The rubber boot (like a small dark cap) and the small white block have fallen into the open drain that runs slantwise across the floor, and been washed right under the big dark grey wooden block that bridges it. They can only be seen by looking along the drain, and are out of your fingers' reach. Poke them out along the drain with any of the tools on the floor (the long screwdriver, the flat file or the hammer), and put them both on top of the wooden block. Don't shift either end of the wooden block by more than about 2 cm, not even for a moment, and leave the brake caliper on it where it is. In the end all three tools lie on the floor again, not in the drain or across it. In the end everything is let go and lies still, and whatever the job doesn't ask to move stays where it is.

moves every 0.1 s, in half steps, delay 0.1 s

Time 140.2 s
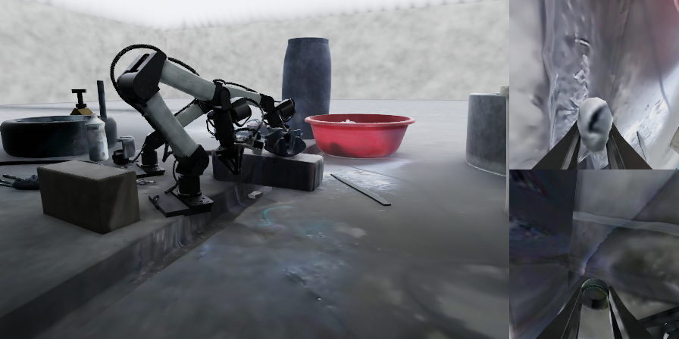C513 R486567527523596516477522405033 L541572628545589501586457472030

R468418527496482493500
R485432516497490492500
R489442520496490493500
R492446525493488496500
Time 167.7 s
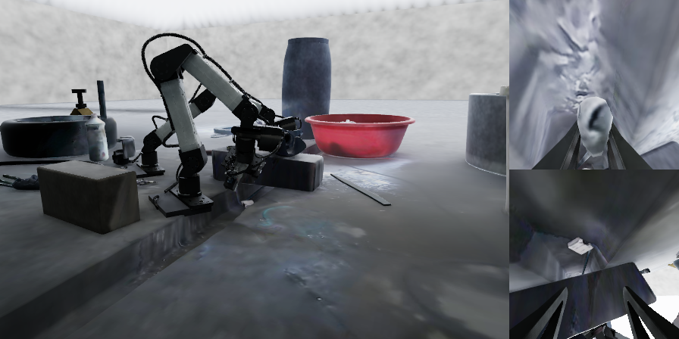C513 R492572523492579561408471525074 L530587596526596489586472458030

L521484493499500490490
L517486494500500492490
L514486497499500493490
L513486499499500493490
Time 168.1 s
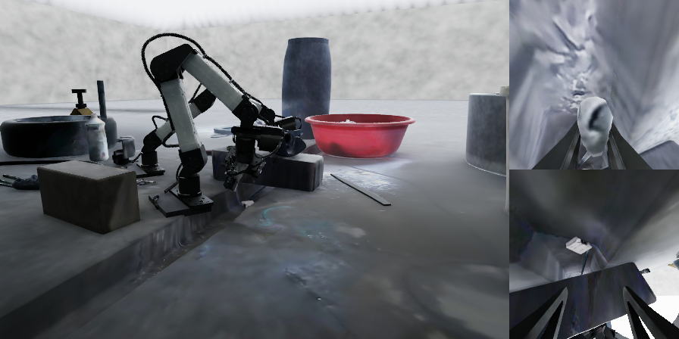C513 R492572523492579561408471525074 L531587595527596489586471458030

L513488499500500494490
L510488499
L508488500
L507490501
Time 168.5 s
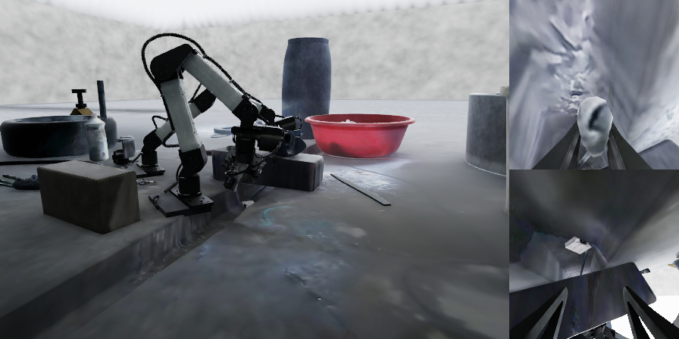C513 R492572523492579561408471525074 L532587595528595489586470458030

L506490500
L504492501
L501492501
L501492501
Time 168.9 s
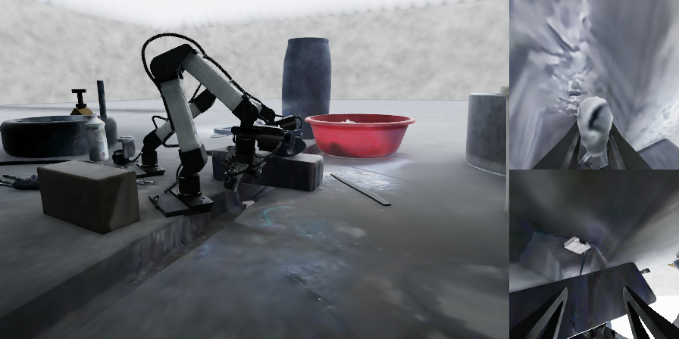C513 R492572523492579561408471525074 L532586595530595489585468458030

L499496501
L496498501
L494498500
L494500500
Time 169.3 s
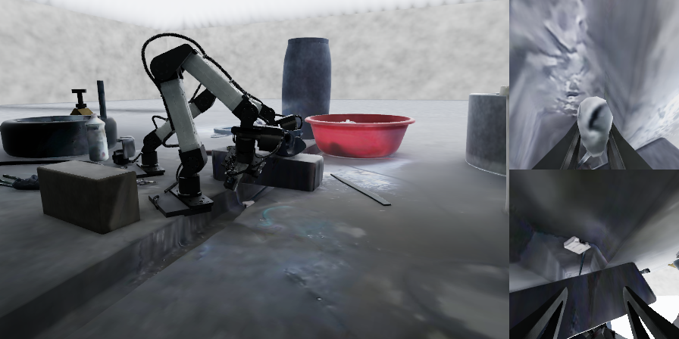C513 R492572523492579561408471525074 L533586595531595489585468458030

L494500500
L494500500
L494500500
L494500500
L494500500
L490500513500496503490
L486502523499492504490
L480502534500488506490
L476504538499486507490
L472504548499482507490
L472502554499480507490
L478496545500484506490
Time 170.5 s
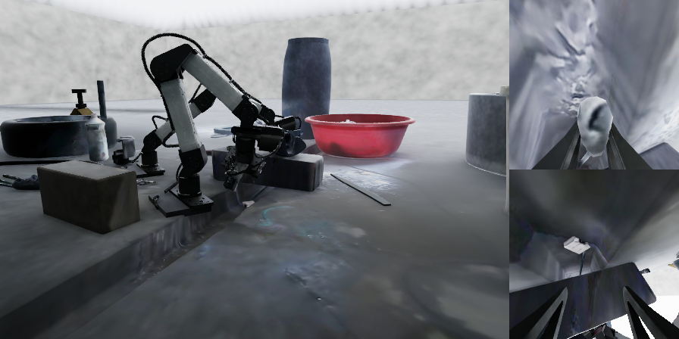C513 R492572523492579561408471525074 L531587597529595490588470462030

L485492541500486503490
L486492537500488503490
L486492537500488503490
L485494538501488504490
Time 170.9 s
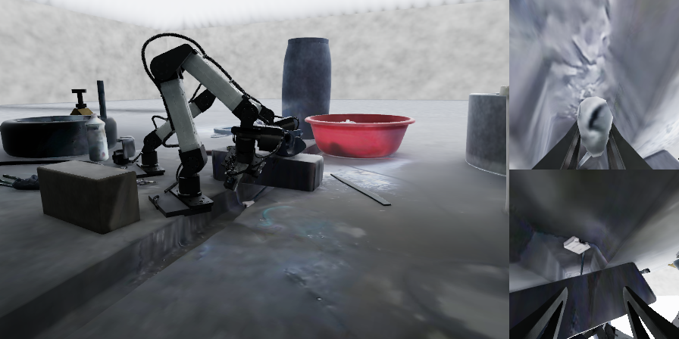C513 R492572523492579561408471525074 L530588601528596491590471467030

L486494534501488504490
L487496524500490503490
L489498517500492503490
L490502513500494503490
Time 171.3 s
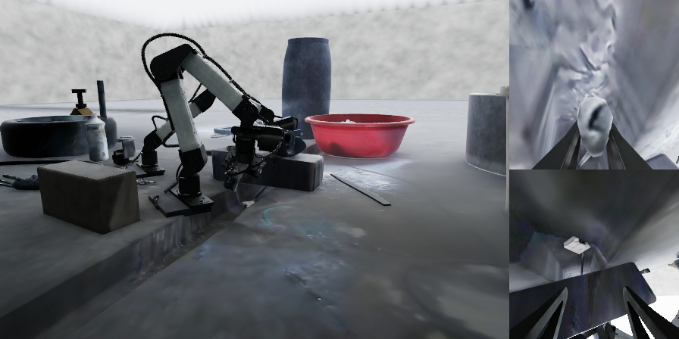C513 R492572523492579561408471525074 L530588603527596492591471469030

L492504509500494503490
L492504509
L490504510
L490504510
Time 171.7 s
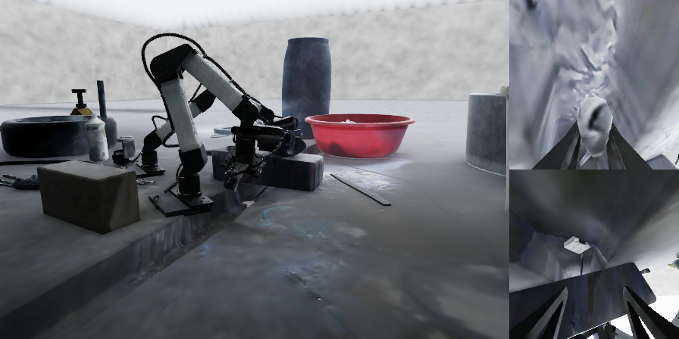C513 R492572523492579561408471525074 L530588603527596492591472470030

L490502510
L490504510
L490504510
L490504507
L490502507
L494500506
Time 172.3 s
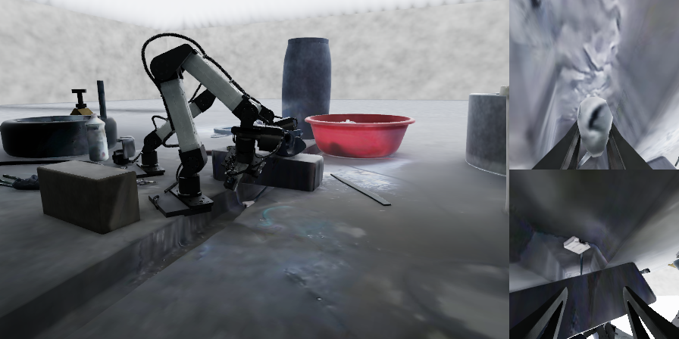C513 R492572523492579561408471525074 L529589603527596493592472472030

L499496504
L501494504
L501494504
L503494503
L503494503
L503494503
L503496503
L501496501
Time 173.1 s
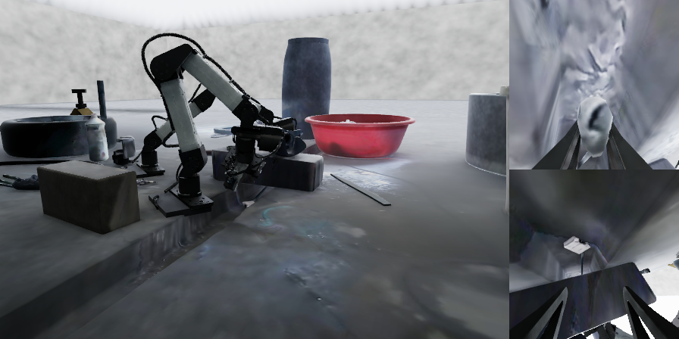C513 R492572523492579561408471525074 L529589604526596493592473473030

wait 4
L501500496
L501502493
L501504490499498501490
L501504487
L501506482
L501510473497496503490
L500512472496496504490
L498514465496496504490
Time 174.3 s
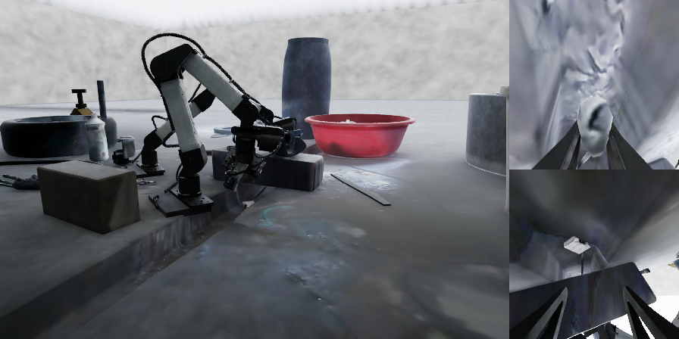C513 R492572523492579561408471525074 L529589604526596493592473473030

L498514459496496504490
L498516456496496504490
L497518455494496506490
L496520459494496506490
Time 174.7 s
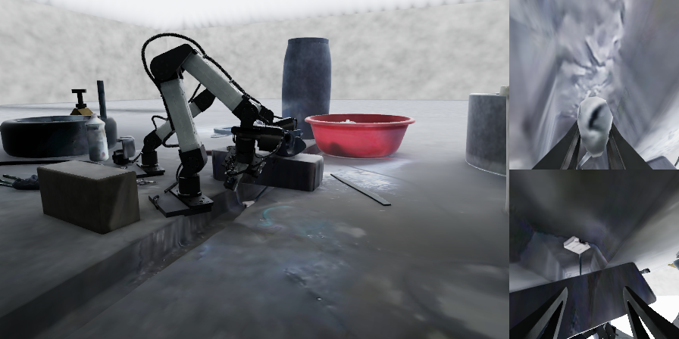C513 R492572523492579561408471525074 L529589601526596493593473473030

L494522460496496507490
L494524458496496507490
L493526456496496507490
L493528456496496507490
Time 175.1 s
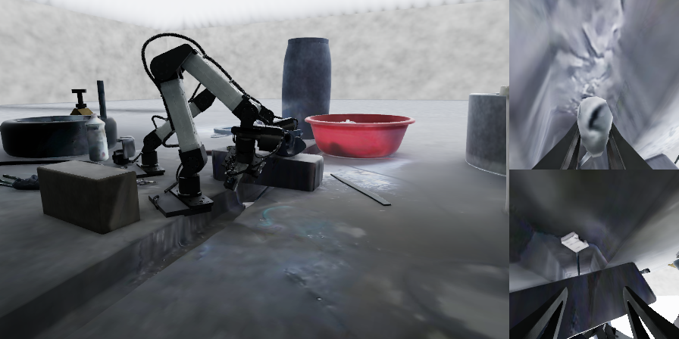C513 R492572523492579561408471525074 L529589598526596492593473474030

L493528465496496507490
L493528467496496507490
L491530469496496507490
L491532469496496507490
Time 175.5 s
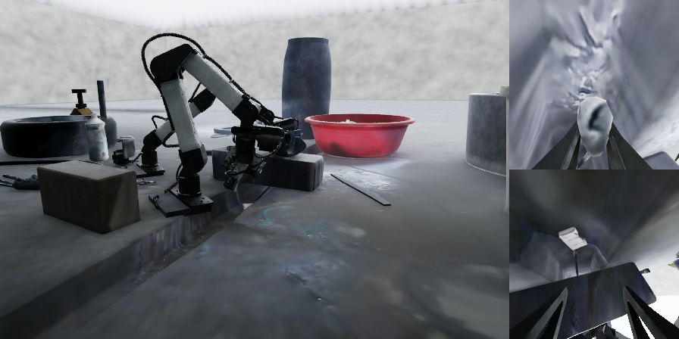C513 R492572523492579561408471525074 L529589595526596491593473475030

L490532465497496508490
L490534462496496510490
L490534465496498510490
L490534470497498508490
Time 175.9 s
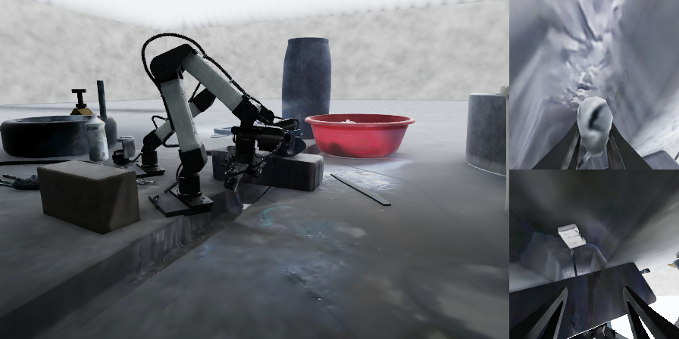C513 R492572523492579561408471525074 L529589593526596491593473476030

L490534476497498508490
L490534479497498508490
L490534479497498508490
L490534479497498508490
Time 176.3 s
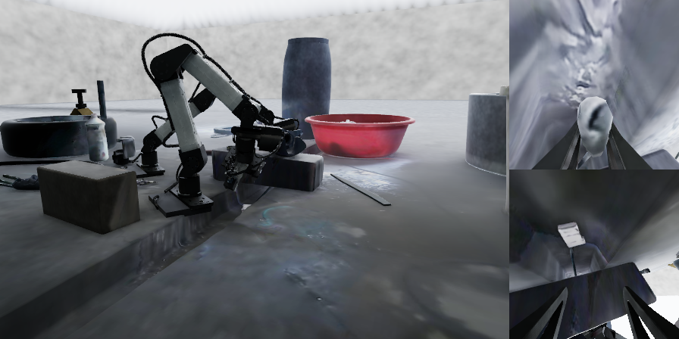C513 R492572523492579561408471525074 L529589592526596491593473476030

L490534482497498508490
L491534486497498508490
L491530494499498507490
L494520500
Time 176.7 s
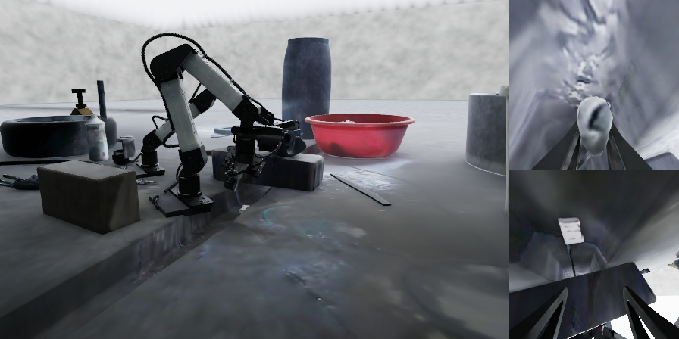C513 R492572523492579561408471525074 L528592589523597490594476477030

L501502501
hold
hold
hold
hold
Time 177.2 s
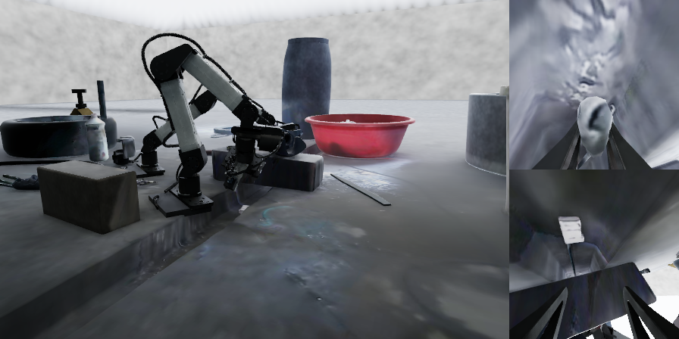C513 R492572523492579561408471525074 L528593589522597490595476478030

hold
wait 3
R500502500497492494500 L501488516501500499490
R499504499494484489500 L506478528504500496490
R499506496489472480500 L509470542507500493490
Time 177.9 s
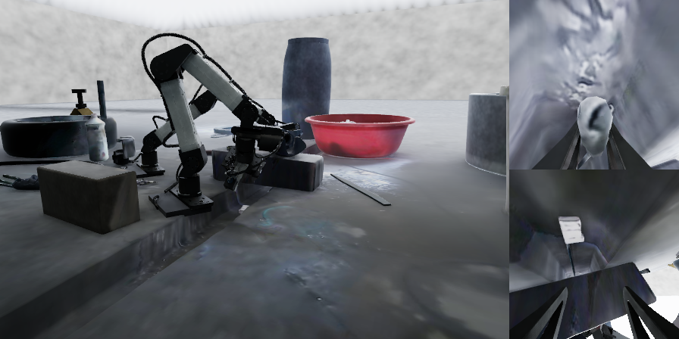C513 R492572523492579561407472524074 L528592589523597490594476478030

R497508492484464473500 L510462561508500491490
R497508492483460472500 L514454582510498490490
R499510490483460472500 L519446598513496487490
R500510492484466476500 L519444589511496486490
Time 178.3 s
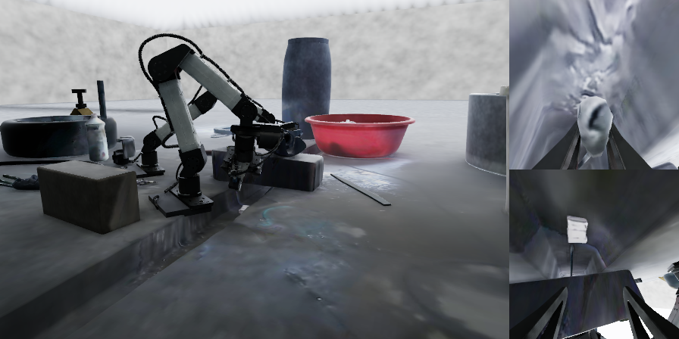C513 R491572523492583556402482512074 L529592596524597492594475479030

R501510490484466476500 L517444588511496486490
R503512489483466475500 L519442586511498486490
R504512490484468476500 L520440579511498486490
R504512490483466475500 L522436586510496484490
